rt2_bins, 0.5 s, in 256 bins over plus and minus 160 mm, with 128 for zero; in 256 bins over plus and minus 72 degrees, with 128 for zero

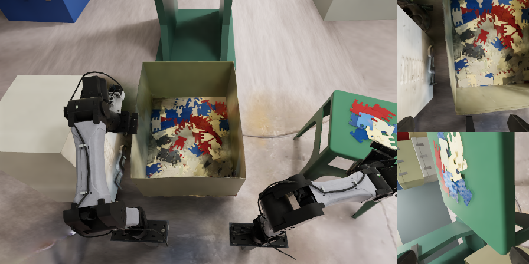R 220 -552 543, 80 -37 -47, -38 28 -88, 92. L 279 261 597, 45 -1 -89, 0 -100 1, 92. Camera -154 -24 1232, 54 4 -84, 4 -100 -2

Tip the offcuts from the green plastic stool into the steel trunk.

0 99 112 125 138 116 115 0 128 128 128 128 128 128 0
